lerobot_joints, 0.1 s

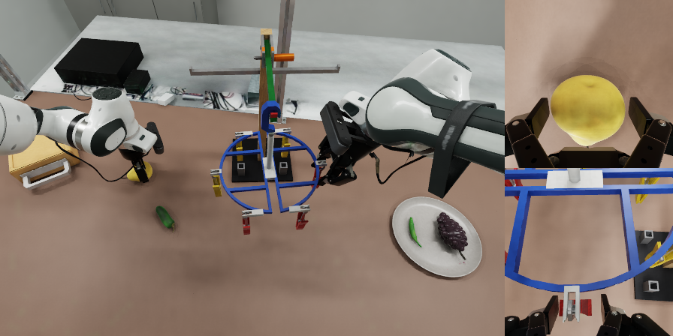R joints 18 19 10 -100 28 124 -90, 550 -124 261, -11 44 -89, 97 24 0, 52. L joints -7 37 -1 -105 7 139 43, 629 456 25, -4 6 -100, -83 -56 0, 88. Camera 147 -15 839, 56 9 -82, 15 -99 0
{"right_j1.pos": 18.4, "right_j2.pos": 19.4, "right_j3.pos": 10.3, "right_j4.pos": -100.0, "right_j5.pos": 27.8, "right_j6.pos": 123.6, "right_j7.pos": -90.4, "right_grip.pos": 59, "left_j1.pos": -6.7, "left_j2.pos": 37.1, "left_j3.pos": -1.4, "left_j4.pos": -104.7, "left_j5.pos": 6.8, "left_j6.pos": 139.2, "left_j7.pos": 43.0, "left_grip.pos": 99}

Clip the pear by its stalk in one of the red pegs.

{"right_j1.pos": 18.3, "right_j2.pos": 19.0, "right_j3.pos": 10.3, "right_j4.pos": -100.5, "right_j5.pos": 27.9, "right_j6.pos": 123.6, "right_j7.pos": -90.5, "right_grip.pos": 13, "left_j1.pos": -6.7, "left_j2.pos": 36.9, "left_j3.pos": -1.4, "left_j4.pos": -104.8, "left_j5.pos": 6.8, "left_j6.pos": 139.1, "left_j7.pos": 43.0, "left_grip.pos": 55}
